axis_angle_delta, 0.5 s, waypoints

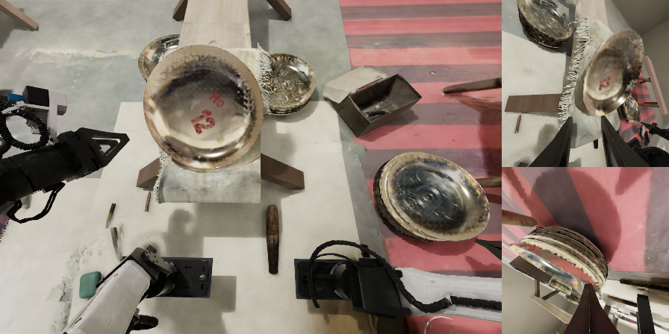R 82 -568 132, 45 21 -87, -85 39 -35, 0. L 246 261 345, 68 -44 -58, -1 -81 59, 38. Camera 57 -2 708, 36 2 -93, 1 -100 -1

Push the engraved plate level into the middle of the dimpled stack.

right position: 1.1 0.5 -1.7; rotation: 0.65 0.75 0.10 1.4
left position: -0.1 0.0 0.0; rotation: -0.45 0.44 0.78 0.5; gripper: 3.8
